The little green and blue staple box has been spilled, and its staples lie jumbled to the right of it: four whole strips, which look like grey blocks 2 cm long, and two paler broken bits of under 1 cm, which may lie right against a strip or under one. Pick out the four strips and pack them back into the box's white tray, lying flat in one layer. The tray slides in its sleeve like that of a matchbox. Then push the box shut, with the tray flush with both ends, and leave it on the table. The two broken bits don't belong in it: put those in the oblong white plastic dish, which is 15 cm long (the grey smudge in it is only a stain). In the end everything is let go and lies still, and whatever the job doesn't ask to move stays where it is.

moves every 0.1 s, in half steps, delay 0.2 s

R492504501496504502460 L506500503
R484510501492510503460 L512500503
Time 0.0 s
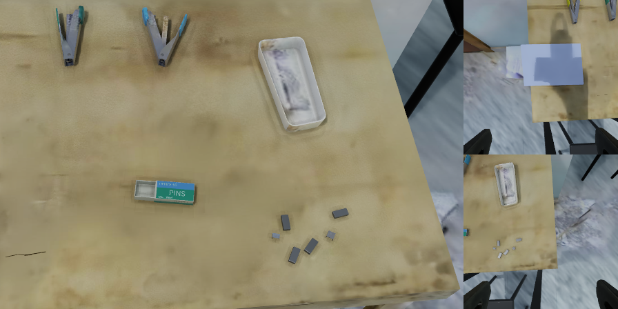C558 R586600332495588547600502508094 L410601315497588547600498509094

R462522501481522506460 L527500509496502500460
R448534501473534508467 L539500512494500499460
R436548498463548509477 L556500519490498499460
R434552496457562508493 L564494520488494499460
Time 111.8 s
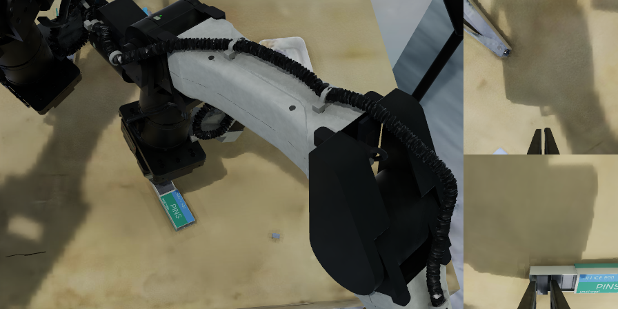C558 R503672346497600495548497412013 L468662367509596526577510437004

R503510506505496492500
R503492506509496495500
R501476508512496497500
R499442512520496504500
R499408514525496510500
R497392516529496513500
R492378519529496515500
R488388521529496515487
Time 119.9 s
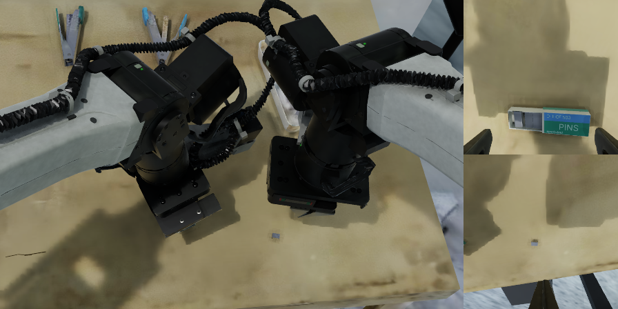C558 R544656329501600497600499492000 L508667340517597519549509413093

R498494504
R498494504 L500502500
R496494504 L502504500
R498494504 L502514498498500502500
R498494504 L502522496
R498496504 L501530494494500503500
R496496504 L501532494494500503500
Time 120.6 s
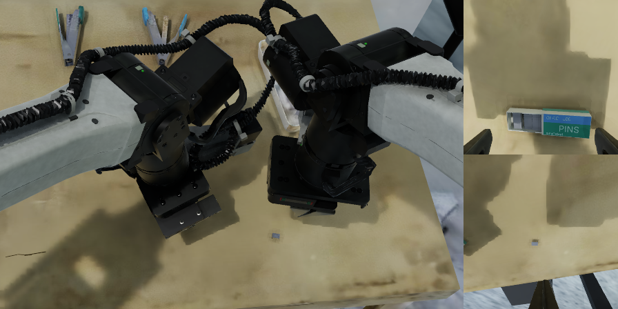C558 R544655329501600497600499492000 L508669340516597519549509413093

R498496504 L498534496494500503500
R498496504 L498530496496500504500
R496496504 L498524498496500504500
R496494504 L498528496496500504500
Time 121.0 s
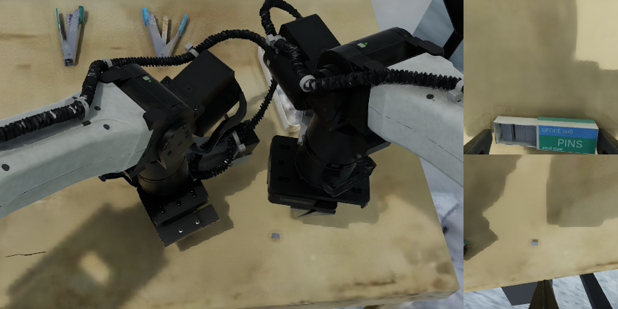C558 R544655329501600497600499492000 L508673339514598516549507413093

R496494504 L498528496496500504500
R496496504 L498528496496500504500
R496494504 L498528496496500504500
R496494504 L498528496496500504500
R496496504 L498528496496500504500
R498496504 L498528496496500504500
R496496504 L498528496496500504500
R496494504 L498528496496500504500
R496496504 L498528496496500504500
R496496504 L498528496496500504500
R496496504 L498528496496500504500
R496496504 L498528496496500504500
R496496504 L498528496496500504500
R498496504 L498528496496500504500
R498496504 L498528496496500504500
R498496504 L498528496496500504500
R498496502 L498528496496500504500
R498496502 L498528496496500504500
L498528496496500504500
L498528496496500504500
L498528496496500504500
L498528496496500504500
L498528496496500504500
L498528496496500504500
L498528496496500504500
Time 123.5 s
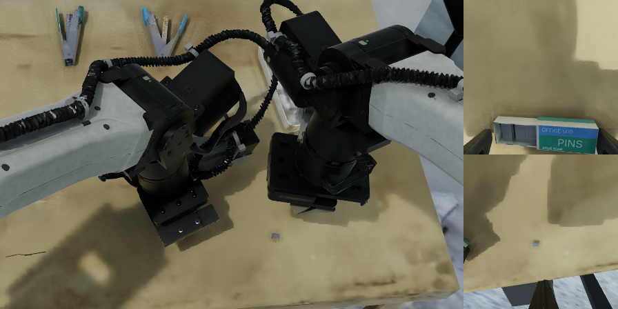C558 R544655330501600498600499492000 L508673339514598516549507413093

R498500500 L498528496496500504460
R496500500502500500500 L498528496496500504460
R494500501504502502500 L496526498496500504468
R492500503506502503500 L490524503497498506490
R489506505508504505500 L488524505497498506495
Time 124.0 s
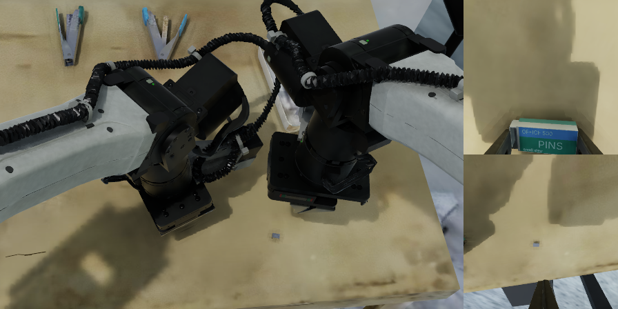C558 R544655330500600498600499492000 L510674338516598514548505412053

R487512507508504505500 L488524505497498508500
R487524507508506505500 L488524505497498508500
R488534503506506505500 L488522505497498508500
R490544499504508502521 L488524505499498506500
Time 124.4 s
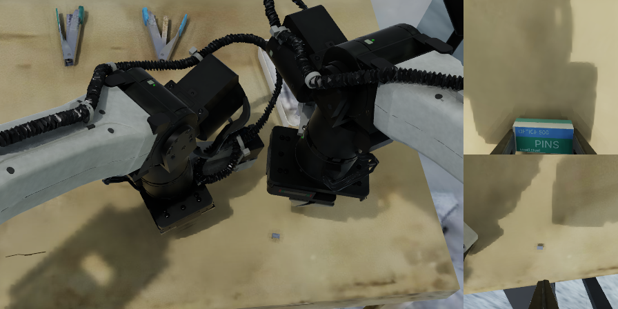C558 R543654332498600503600502492000 L510674338516598514548505412049

R490548501504508502521 L488524505499498506500
R490552501504506502515 L486524505499498506500
R490554497 L486524505497498506500
R492554495 L486524505497498506500
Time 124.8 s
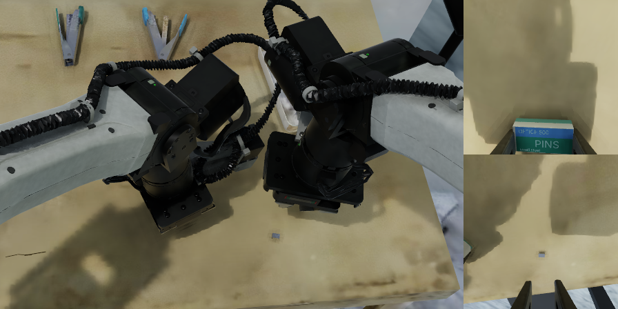C558 R542657332497600504599503490020 L510674338516598514548505412049

R492552495 L488524505499498506500
R492548495 L488524503499498506500
R495546491 L488524505497498506500
R495542489 L486524505497498508500
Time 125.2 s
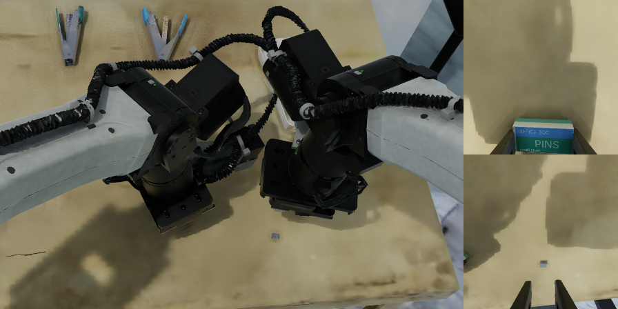C558 R542661333496600507599505489021 L510674338516598514548505412049

R497540486494502497500 L488524505499498506500
R497538486494502497500 L488524503499498506500
R499538484492502495500 L488524505497498506500
R497534486492502495500 L486524505499498506500
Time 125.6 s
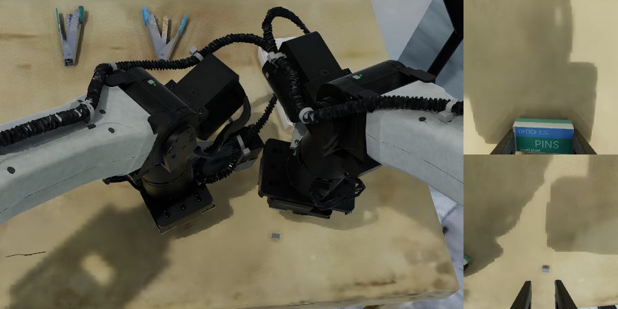C558 R542662334495599509599506489021 L510674338516598514548505412049

R497534486492502495500 L486524505499498506500
R497534486492502495500 L488524505497498506500
R497534486492502495500 L486524505497498506500
R497534486492502497500 L488524505499498506500
R497534486492502495500 L488524503499498506500
R499532486492502497500 L488524503497498506500
R501528488494502497500 L488524505497498508500
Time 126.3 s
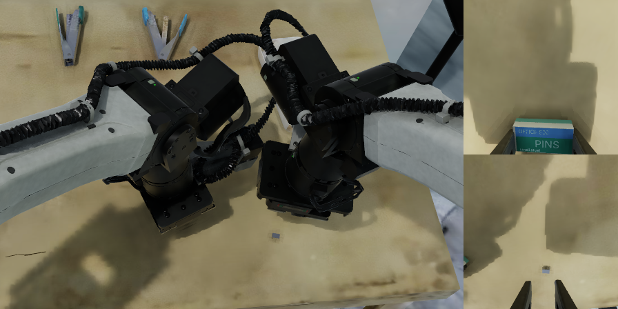C558 R541663333495600508599506489021 L510674338516598514548505412049

R501526488494502497500 L488524505499498506500
R501526488494502497500 L488524505499498506500
R501524488494502497500 L486524505499498506500
R501524488494502497500 L486524505497498506500
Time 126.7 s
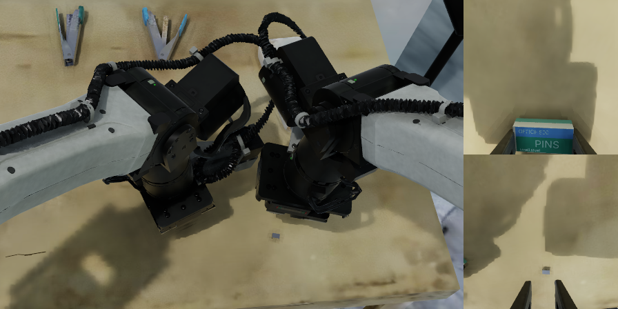C558 R541664333495600508599506489021 L510674338516598514548505412049

R501524488494502497500 L486524505497498506500
R501524488494502497500 L488524505499498506500
R501524488494502497500 L488524503499498506500
R501522490494502497500 L488524503499498506500
R499516494 L488524505497498506500
R498508498 L486524505497498506500
L488524505499498506500
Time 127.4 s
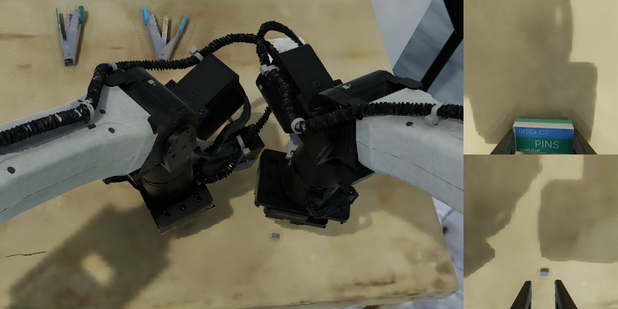C558 R542666332496600506599505488021 L510674338516598514548505412049

L488524503499498506500
L488524503499498506500
L486524505499498506500
L486524505497498506518
L486524505497498506518
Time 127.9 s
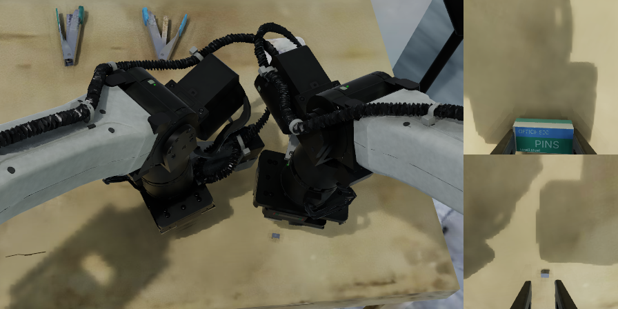C558 R541666332496600506599505488021 L510674338516598514548505412049

L484518501497498506511
L487514493498500504500
L485496491500500502500
L483478490502500500500
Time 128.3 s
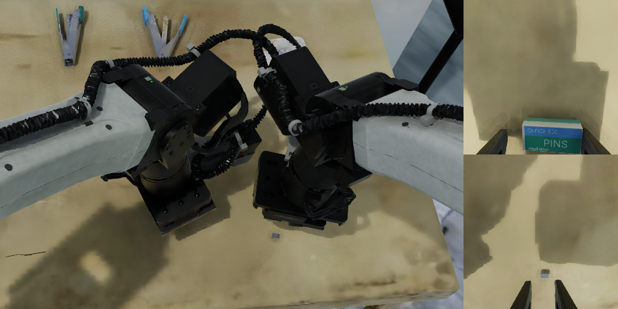C558 R541667332496600506599504488021 L509674340515598516549507413065

L481452492504500496500
L480426494507498495500
R498500498 L470406503507496495529
L465386515509494493529
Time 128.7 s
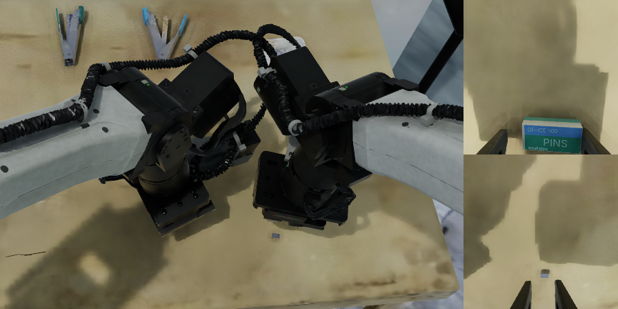C558 R541667332496600506599504488021 L509674339516597517549507413065

R497506494498498498500 L447386529509488493515
R497512492496498498500 L432392542509484493500
R497520488492498495500 L423408551509480495500
R501526488490500495500 L421418553509480495500
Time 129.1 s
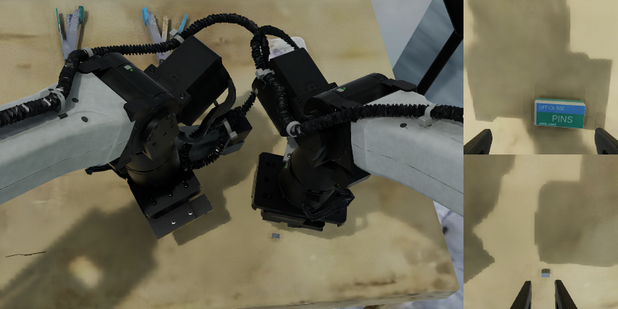C558 R541667331496600505599504488021 L504668341516597518552508415093

R503528488491500493500 L427428550507482495500
R505528490491500493500 L429434548507482495500
R505524492492500495500 L442440543506486497500
R507522495492500495500 L451450536506488499500
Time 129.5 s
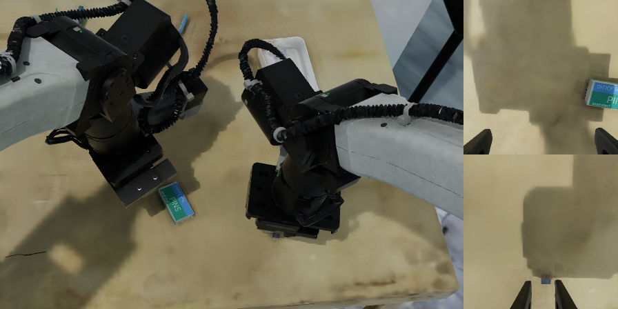C558 R541672329499600500599501489021 L492666349513597520562507422093

R504514496 L468458523504494498500
R504512496 L479468512502496500500
R504512496 L485474507
R504512496 L488478505500500502500
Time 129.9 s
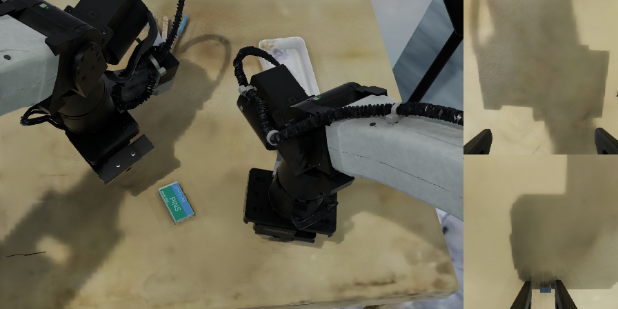C558 R541674329500600498599499489021 L486665353512597521567508426094

R504512496 L488480503
R504512496 L490480503
R504512496 L489478505
R504512496 L489476505
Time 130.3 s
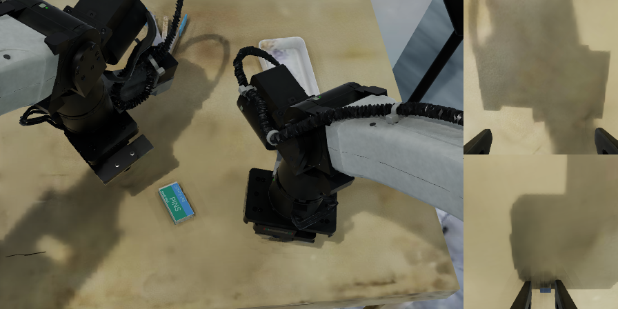C558 R541674329500600498599499489021 L486665353512597521567508426094

R504512496 L489474505
R504512496 L489474505
R504512496 L489474505
R504512496 L489476505
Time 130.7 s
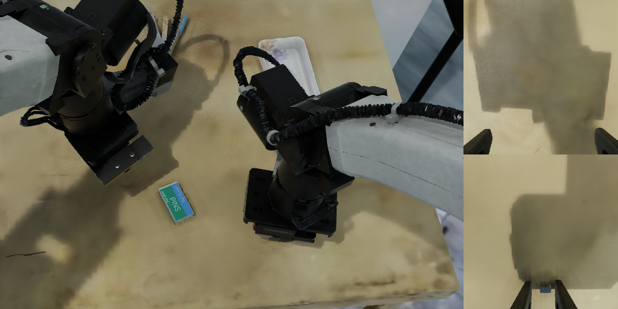C558 R541674329500600498599499489021 L486666353512597521567507426094

R504512496 L489478505
R504512496 L489478505
R504512496 L492480503
R504512496 L494482501
